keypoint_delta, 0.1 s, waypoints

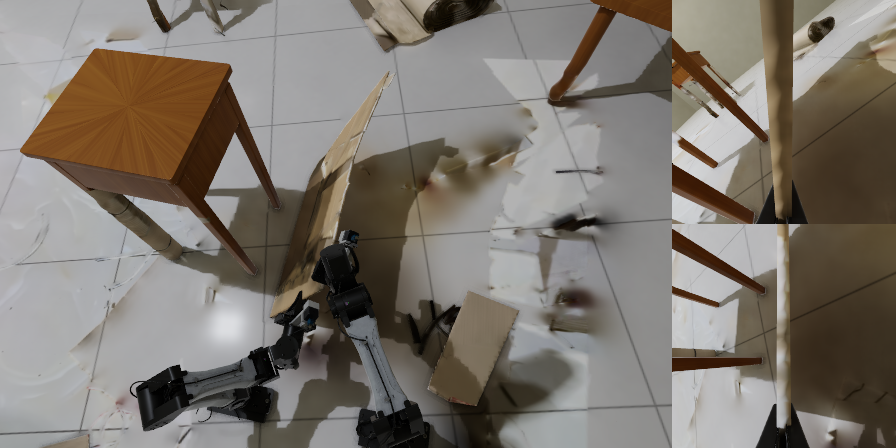R -112 963 365, -34 70 63, 81 56 -18, 5. L -194 1064 306, 15 10 98, 81 56 -18, 5. Camera 1267, -8 89 44, 100 9 0

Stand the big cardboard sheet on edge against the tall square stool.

R498499501502503497494497499 L500501501497497500506502498
